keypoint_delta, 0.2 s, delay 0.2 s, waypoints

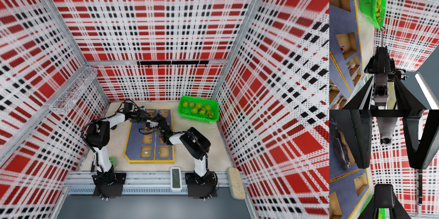R -65 718 540, -31 9 95, 11 -99 13, 16. L -134 701 512, 99 9 -10, 11 -98 15, 42. Camera 892, -1 76 65, 100 1 0

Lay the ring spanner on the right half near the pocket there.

R499498499502483503498514499 L499501498501499506499508506
